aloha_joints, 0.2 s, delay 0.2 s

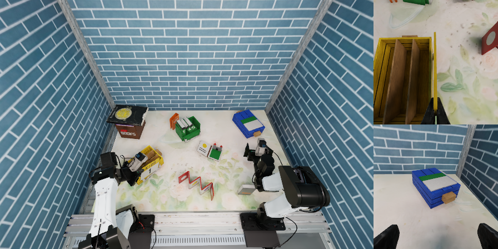R joints -1 89 10 70 10 -5, 356 -346 131, 97 -21 -15, -19 -98 11, 92. L joints 21 53 37 -52 38 58, 212 277 131, 49 -47 -73, -70 -72 -1, 4. Camera -130 60 895, 65 -1 -76, -1 -100 1
[0.362, 0.926, 0.639, -0.915, 0.657, 1.010, 0.04, -0.020, 1.559, 0.173, 1.221, 0.172, -0.083, 1.00]

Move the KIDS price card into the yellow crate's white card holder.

[0.371, 0.940, 0.645, -0.884, 0.669, 1.025, 0.00, -0.020, 1.559, 0.173, 1.221, 0.172, -0.083, 1.00]
